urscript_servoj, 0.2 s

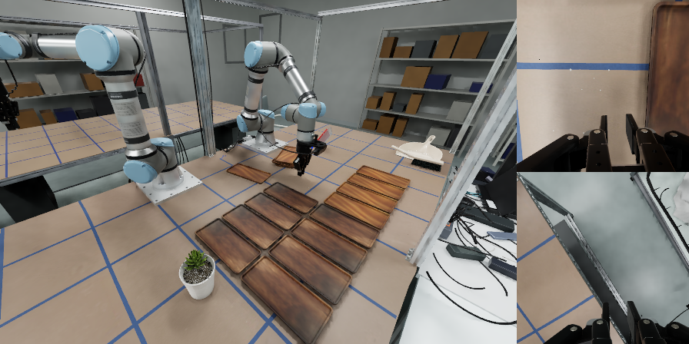R joints -49 -89 88 -89 -89 -19, -286 -799 349, 0 -1 -100, -86 50 -1, 22. L joints -107 -109 -107 -51 91 -19, 497 83 87, -1 0 -100, 5 -100 0, 22. Camera 958 -691 592, -61 62 -50, 72 70 0
servoj([-0.8570, -1.5497, 1.5440, -1.5568, -1.5463, -0.3253]) # right
rq_move(191) # right
servoj([-1.8698, -1.9061, -1.8758, -0.8891, 1.5925, -0.3246]) # left
rq_move(191) # left

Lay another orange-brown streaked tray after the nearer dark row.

rq_move(190) # right
servoj([-2.0313, -1.7859, -2.0609, -0.8249, 1.6073, -0.4925]) # left
rq_move(190) # left
